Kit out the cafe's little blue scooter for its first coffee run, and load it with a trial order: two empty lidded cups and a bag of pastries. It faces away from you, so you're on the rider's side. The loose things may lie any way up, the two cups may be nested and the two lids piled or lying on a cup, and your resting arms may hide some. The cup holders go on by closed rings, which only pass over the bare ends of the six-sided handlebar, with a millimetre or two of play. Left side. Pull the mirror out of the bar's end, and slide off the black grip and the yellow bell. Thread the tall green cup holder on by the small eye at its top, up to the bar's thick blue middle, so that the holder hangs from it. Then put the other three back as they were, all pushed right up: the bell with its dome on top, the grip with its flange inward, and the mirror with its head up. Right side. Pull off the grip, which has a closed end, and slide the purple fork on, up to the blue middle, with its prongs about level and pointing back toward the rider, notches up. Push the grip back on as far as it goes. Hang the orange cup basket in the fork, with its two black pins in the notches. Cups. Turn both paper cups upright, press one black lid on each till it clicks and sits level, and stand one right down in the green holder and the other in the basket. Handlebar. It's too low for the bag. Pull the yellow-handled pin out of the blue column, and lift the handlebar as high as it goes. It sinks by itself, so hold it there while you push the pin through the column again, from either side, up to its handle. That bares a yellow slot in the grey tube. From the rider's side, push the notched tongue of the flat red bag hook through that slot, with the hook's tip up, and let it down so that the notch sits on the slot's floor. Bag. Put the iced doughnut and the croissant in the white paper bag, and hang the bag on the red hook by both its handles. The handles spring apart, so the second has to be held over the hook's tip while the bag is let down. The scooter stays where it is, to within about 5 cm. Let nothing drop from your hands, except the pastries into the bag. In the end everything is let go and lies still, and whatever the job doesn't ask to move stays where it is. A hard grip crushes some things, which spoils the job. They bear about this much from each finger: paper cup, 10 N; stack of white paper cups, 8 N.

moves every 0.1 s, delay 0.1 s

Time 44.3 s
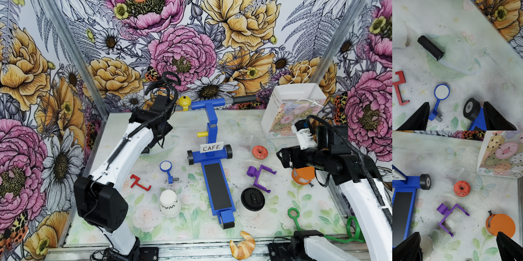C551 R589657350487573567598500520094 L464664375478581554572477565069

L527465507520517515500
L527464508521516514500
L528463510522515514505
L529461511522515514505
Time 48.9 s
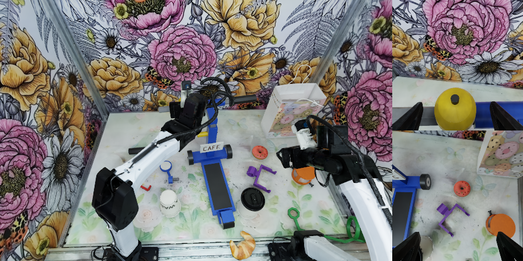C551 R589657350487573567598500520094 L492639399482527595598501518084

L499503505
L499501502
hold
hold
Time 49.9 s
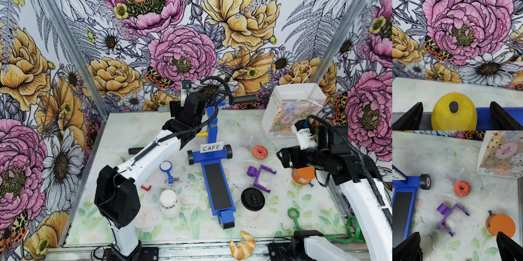C551 R589657350487573567598500520094 L492639401481526595598501519084

L498501501
L498502501
L498502501
L498502500
L498502500
L498502500
L499502500
L499502500
L499502500
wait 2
L499501500499500500460
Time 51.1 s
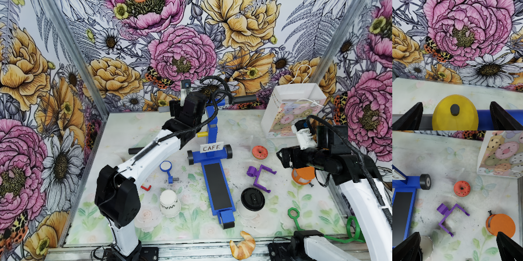C551 R589657350487573567598500520094 L492639401481526595598501520084

L500501500499500500460
L500501500499500500472
L500501499499500500487
L500501499499500500488
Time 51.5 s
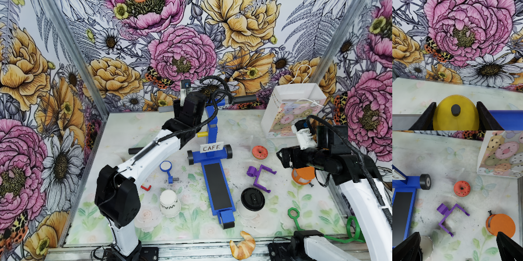C551 R589657350487573567598500520094 L491639401481526595598501520051

L500501499499500500488
L493501499499497501490
L485501499499494503490
L478501499499493504490
L474502498499493504490
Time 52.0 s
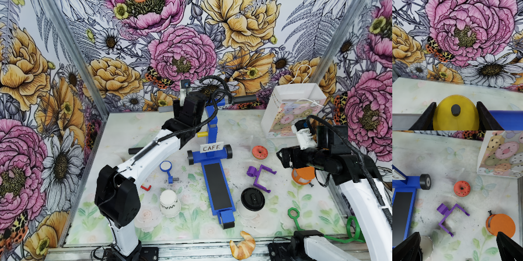C551 R589657350487573567598500520094 L491639401479526594598501521051

L472502498499492504490
L468502497499493504490
L466502497499493504490
L467502497499493503490
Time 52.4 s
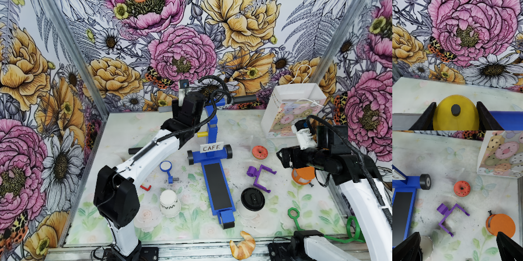C551 R589657350487573567598500520094 L488639400477526594597502523051

L470502497499494503490
L473503497499495503490
L471503497499495503490
L472502497499495503490
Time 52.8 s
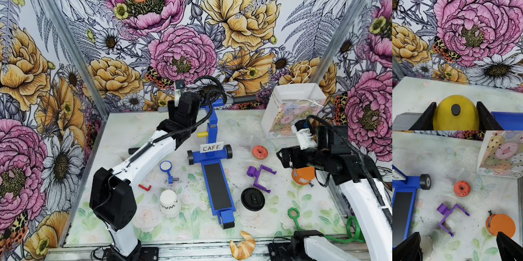C551 R589657350487573567598500520094 L485639400476526594597502524051

L475502498499495503490
L478502498499495503490
L479502498499495503490
L479502498499495503490
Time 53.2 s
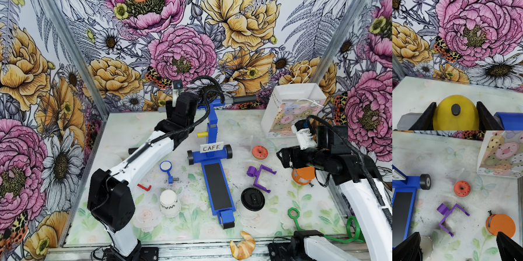C551 R589657350487573567598500520094 L484639400476526594597502524051

L479502498499495503490
L479502498499495503490
L479502498499495503490
L479503498499495503490
L481502498499495503490
L484502499499496503490
L485502499499496503490
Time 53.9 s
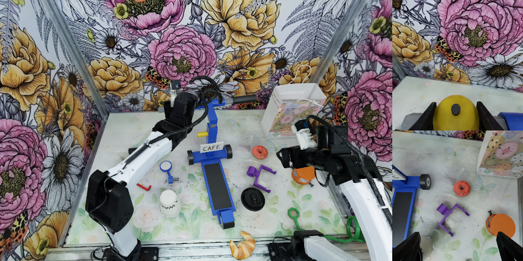C551 R589657350487573567598500520094 L482639399477526594597502524051

L486502499499496503490
L480501498500496503490
L474500496500495502490
L465500495500495502490
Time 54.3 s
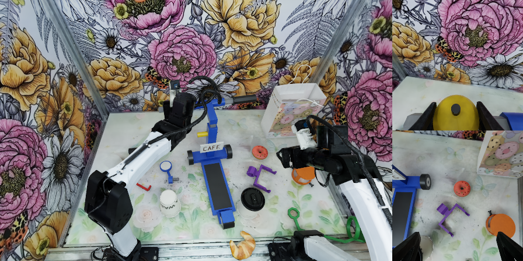C551 R589657350487573567598500520094 L480639399477526594597502524051

L461500494499496502490
L458500493499496503490
L459500493499496503490
L468500495500496503490
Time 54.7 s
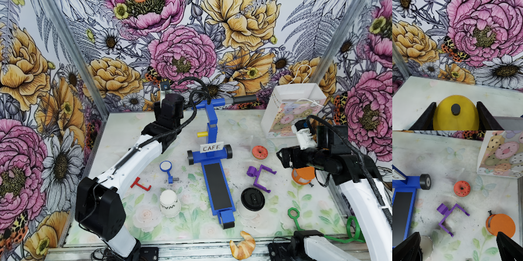C551 R589657350487573567598500520094 L471639397476526594597501524051

L472500496500496503490
L474500496500496503490
L473500495500496503490
L480500496500497502490
